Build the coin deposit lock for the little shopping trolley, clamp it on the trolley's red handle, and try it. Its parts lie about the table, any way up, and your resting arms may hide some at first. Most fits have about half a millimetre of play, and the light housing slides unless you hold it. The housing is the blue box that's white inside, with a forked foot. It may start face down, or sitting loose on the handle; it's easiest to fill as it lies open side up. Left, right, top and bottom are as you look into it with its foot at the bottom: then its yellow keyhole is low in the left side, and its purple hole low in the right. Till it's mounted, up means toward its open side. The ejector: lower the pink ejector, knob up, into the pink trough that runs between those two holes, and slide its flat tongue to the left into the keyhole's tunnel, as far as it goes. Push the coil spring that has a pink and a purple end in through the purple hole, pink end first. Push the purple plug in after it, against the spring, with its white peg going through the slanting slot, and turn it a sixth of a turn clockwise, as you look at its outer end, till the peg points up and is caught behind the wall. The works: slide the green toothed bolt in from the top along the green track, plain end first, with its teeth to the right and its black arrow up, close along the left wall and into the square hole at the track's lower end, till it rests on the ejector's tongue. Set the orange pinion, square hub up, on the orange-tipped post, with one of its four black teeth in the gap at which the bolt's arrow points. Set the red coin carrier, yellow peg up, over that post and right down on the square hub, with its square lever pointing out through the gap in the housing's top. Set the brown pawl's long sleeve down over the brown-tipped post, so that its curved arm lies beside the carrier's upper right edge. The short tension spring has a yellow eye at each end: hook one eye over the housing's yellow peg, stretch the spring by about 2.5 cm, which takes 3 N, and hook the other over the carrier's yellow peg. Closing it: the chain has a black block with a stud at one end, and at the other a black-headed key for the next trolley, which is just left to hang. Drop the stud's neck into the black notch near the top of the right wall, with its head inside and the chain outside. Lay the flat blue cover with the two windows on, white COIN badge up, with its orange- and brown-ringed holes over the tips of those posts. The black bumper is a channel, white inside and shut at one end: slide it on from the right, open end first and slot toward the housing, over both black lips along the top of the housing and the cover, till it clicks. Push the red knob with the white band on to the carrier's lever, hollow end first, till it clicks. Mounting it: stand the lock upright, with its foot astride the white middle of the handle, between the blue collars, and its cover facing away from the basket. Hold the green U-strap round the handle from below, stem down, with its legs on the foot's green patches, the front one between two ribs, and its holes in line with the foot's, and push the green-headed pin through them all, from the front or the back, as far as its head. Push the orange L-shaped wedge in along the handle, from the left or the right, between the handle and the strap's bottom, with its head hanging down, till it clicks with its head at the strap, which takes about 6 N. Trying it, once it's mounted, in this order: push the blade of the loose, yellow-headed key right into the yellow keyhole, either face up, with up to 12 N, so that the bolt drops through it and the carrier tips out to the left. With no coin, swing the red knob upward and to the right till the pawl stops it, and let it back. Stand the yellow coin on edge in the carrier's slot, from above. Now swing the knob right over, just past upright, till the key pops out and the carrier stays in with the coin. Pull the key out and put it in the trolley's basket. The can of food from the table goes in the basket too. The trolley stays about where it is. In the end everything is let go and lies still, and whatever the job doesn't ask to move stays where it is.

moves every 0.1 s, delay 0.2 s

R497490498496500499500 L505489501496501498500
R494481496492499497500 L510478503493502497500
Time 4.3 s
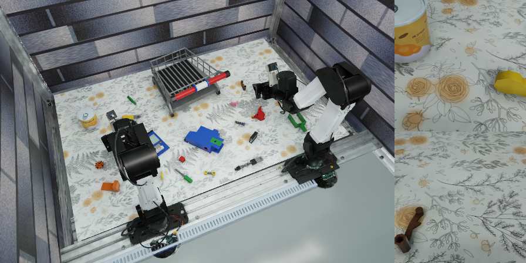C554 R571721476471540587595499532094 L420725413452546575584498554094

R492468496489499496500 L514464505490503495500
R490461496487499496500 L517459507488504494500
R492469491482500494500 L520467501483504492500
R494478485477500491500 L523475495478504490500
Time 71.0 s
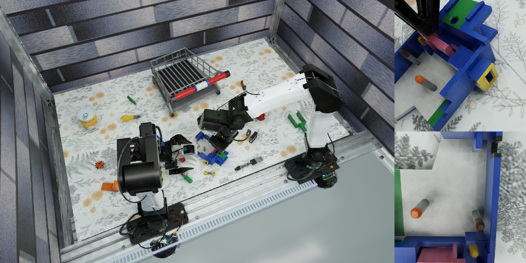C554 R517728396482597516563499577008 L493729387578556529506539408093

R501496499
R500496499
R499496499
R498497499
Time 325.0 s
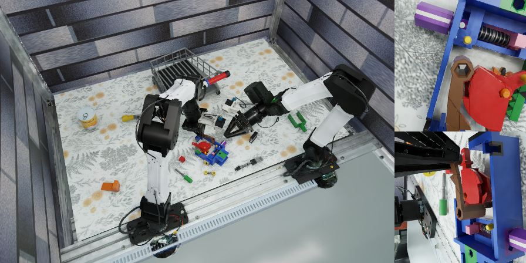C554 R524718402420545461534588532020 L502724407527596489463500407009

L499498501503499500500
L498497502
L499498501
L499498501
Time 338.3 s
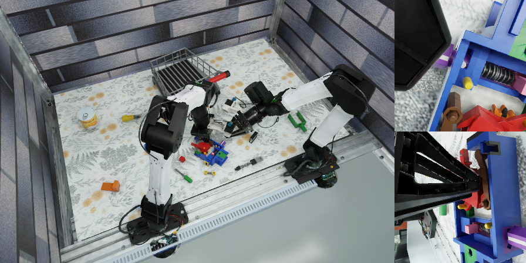C554 R524718402420545461534588532020 L508728403520598490470497405012

L503494507504500500500
L503494507504500499500
L503494507504501499500
L504494507503501499500
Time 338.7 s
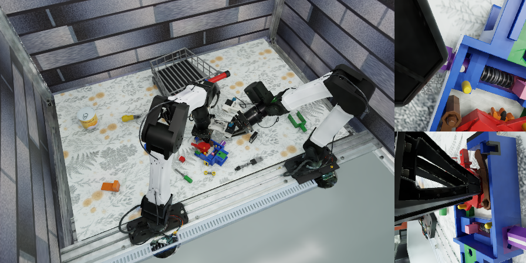C554 R524718402420545461534588532020 L508728403519598491470497405012

L503494506503501499500
L503495505
L501498501
hold
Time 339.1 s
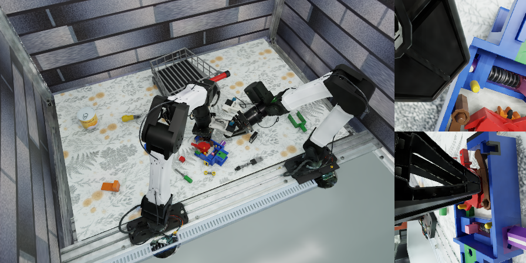C554 R524718402420545461534588532020 L509726405520598493470499405012

hold
R505500502
R509500503
R511500503
R512500501
R512499499
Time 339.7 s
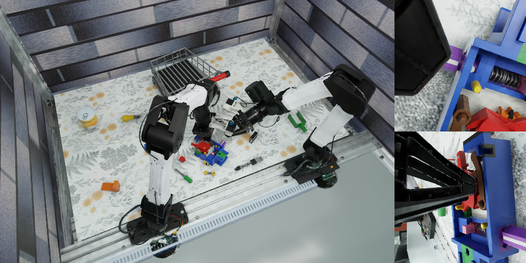C554 R526719404420546462535588531020 L509726405520598493470499405012

R512499499
R512500498
R510500497
R508500496
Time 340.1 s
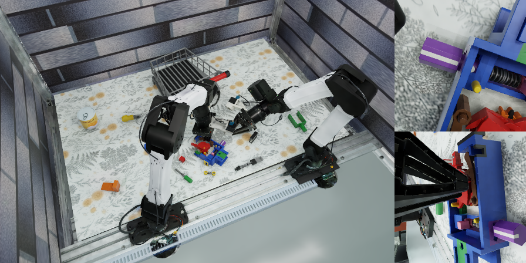C554 R528718405419546462535588532020 L509726405520598493470499405012

R506500495
R504500496
R504499496
R504499496
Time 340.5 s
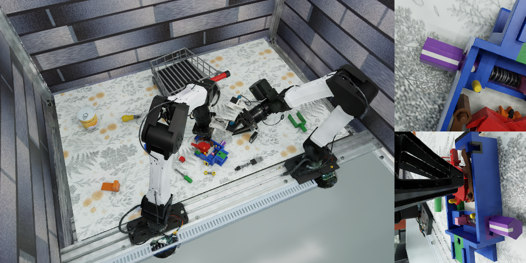C554 R529718405420546462535588532020 L509726405520598493470499405012

R503499497
R503501497
R502503498
R502503498
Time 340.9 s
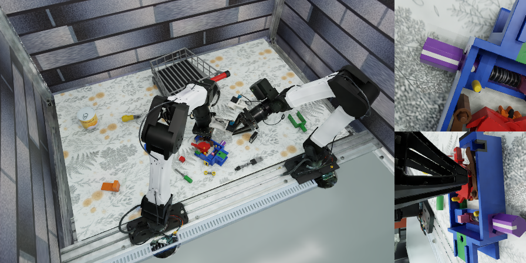C554 R530718404420545461534588533020 L509726405520598493470500405012

hold
hold
hold
hold
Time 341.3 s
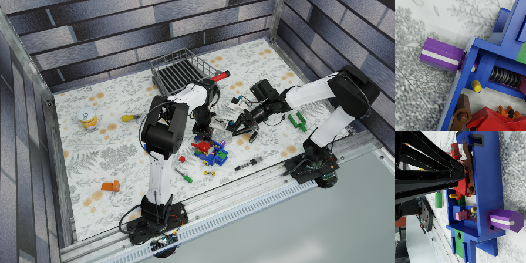C554 R530718404420545461534588532020 L509726405520598493470500405012

L493500502500501498500
L485500505500502497500
L478500507500501496500
L474501508499499496500
L487501502499498498500
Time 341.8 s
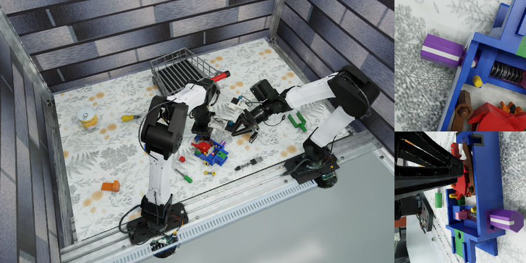C554 R530718404420545461534588532020 L506726407521598494468501405012

L502501495498498500500
L513500491
L516500491499499501500
L513500493
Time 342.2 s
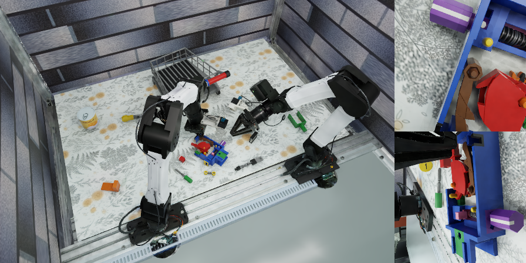C554 R530718404420545461534588532020 L504725408522597495469502405012

L508500495499497502500
L503501498499497502500
L503502498499497502500
L504503498
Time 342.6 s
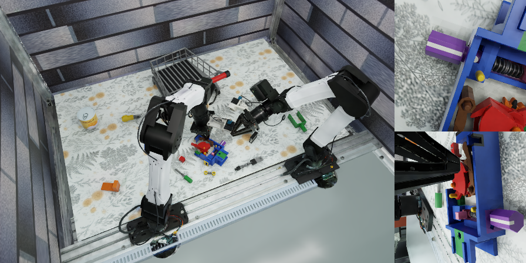C554 R530718404420545461534588532020 L508725406522598495468502405012

L506503497500499502500
L506504497
L503504499
L500504500
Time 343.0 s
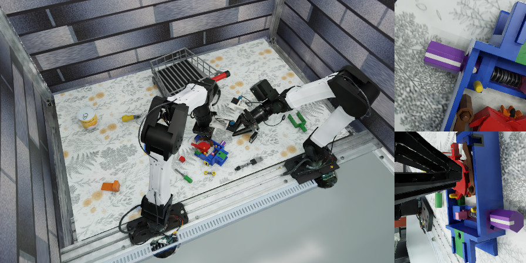C554 R530718404420545461534588532020 L510725405521598495467502406012

L498504500499497501500
L497503500
L497503499
L497504499
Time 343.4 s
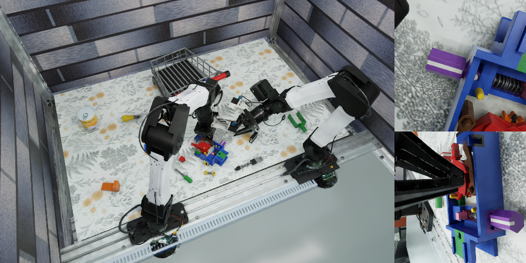C554 R530718404420545461534588532020 L511725405521598495468502405012

L498504499
L498503499
L498503498
L498503498
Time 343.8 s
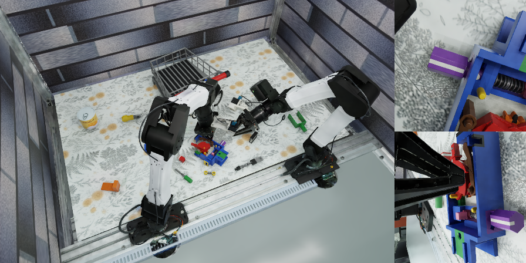C554 R530718404420545461534588532020 L511725405520598496469502405012

L499503498
L499503498
L500502498
L500502499
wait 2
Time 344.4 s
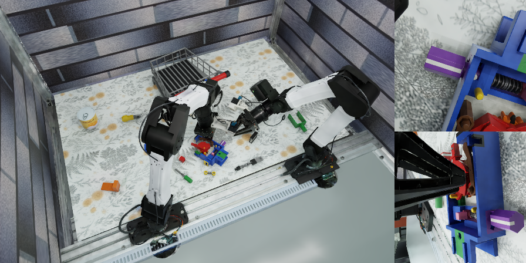C554 R530718404420545461534588532020 L511726405520598495469502405012

L500504501500500500487
L501507502500501500487
L501507501
L500509500
